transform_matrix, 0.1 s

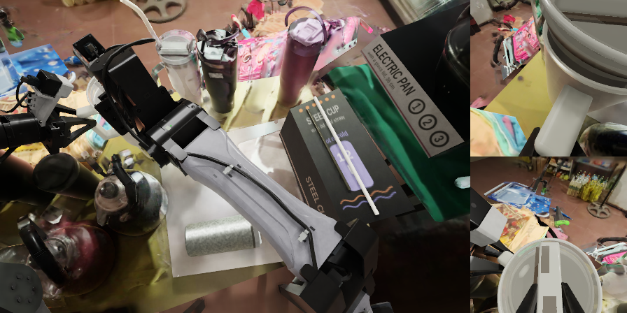R 511 162 282, 71 54 -45, 61 -80 0, 24. L 513 262 204, 44 -65 -62, -82 -57 1, 23. Camera 179 -19 680, 38 -4 -92, -16 -99 -2
right matrix: 0.362 0.605 0.709 0.511 0.275 -0.796 0.539 0.162 0.891 0.000 -0.454 0.282; gripper: 0.024
left matrix: 0.365 -0.821 0.439 0.513 -0.506 -0.570 -0.647 0.262 0.782 0.014 -0.624 0.204; gripper: 0.023

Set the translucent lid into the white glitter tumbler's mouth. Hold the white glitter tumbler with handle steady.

right matrix: 0.408 0.605 0.683 0.507 0.313 -0.796 0.518 0.161 0.857 0.003 -0.515 0.271; gripper: 0.000
left matrix: 0.367 -0.821 0.437 0.513 -0.505 -0.571 -0.647 0.262 0.781 0.017 -0.624 0.204; gripper: 0.016
